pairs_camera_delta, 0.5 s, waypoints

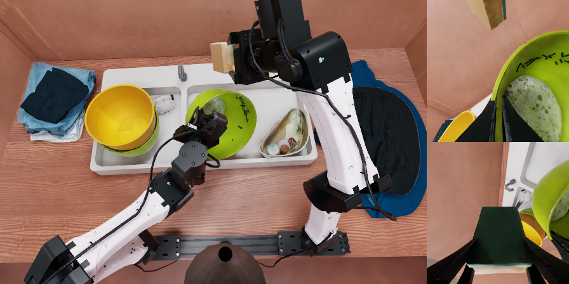R 40 -193 577, -49 -27 83, 14 92 38, 55. L -39 -79 672, 5 -88 47, 78 32 53, 5. Camera 887, -4 -38 -93

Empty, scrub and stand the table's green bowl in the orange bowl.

R: position x=-1 y=+2 z=+1 rotation rx=-0.3 ry=-0.1 rz=-0.2 grip=-40 | L: position x=+1 y=+0 z=+0 rotation rx=+0.0 ry=+0.1 rz=+0.2 grip=-5
